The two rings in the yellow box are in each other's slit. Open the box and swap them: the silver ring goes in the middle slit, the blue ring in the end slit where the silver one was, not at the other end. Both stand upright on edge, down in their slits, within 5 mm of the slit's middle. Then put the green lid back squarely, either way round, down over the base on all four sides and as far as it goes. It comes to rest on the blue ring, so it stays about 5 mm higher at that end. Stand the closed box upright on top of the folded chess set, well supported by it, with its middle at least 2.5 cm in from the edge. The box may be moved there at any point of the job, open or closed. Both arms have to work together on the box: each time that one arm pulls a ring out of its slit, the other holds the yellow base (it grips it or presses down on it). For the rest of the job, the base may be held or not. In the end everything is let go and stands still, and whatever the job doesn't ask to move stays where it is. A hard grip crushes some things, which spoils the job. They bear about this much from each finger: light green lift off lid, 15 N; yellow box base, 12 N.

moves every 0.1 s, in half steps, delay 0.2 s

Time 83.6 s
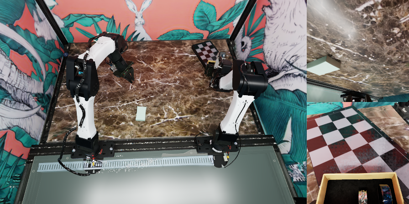C563 R594702418513544589599500486079 L473687376541587474557497582015

R500504498 L422490511
R497474488496492498500 L433492508
R495446477493484493500 L441496501
R492418467489476491500 L450498498496506502500
R486422478493476491500 L464500496496504502500
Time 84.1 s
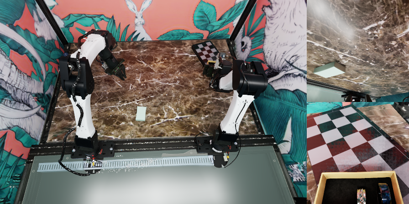C563 R595703417513545588599500485095 L462685379543587477555496584015

R464444466487470490500 L458498499
R443474453477464489500 L452496499
R439480449477464489500 L452496501
R428480446479462488500 L464498498
R412496442479460488500 L481500494
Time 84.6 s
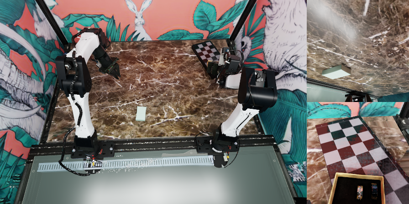C563 R594689412506547588600494496095 L454684380543587476555496583015

R402510437477458487500 L493502493
R403510433477458487500 L495502493
R407504433479460488500 L494502495
R409500435481462488500 L494502495
R409502433481462488500 L496502498
